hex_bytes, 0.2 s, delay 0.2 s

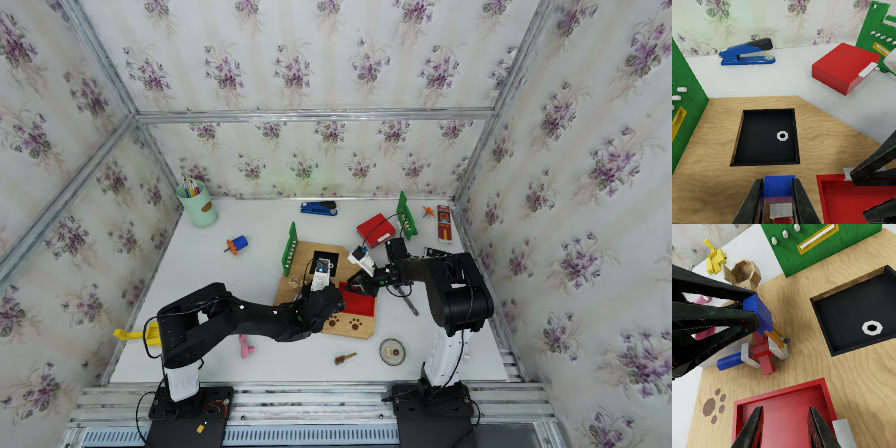R 45 825 441, -86 50 5, 29 40 87, 30. L -34 791 444, 13 39 91, 99 1 -15, 19. Camera 887, 0 77 64, 100 0 0

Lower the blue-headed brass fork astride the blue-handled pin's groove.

800800800800800800AA17D77FD80E800800800FFF
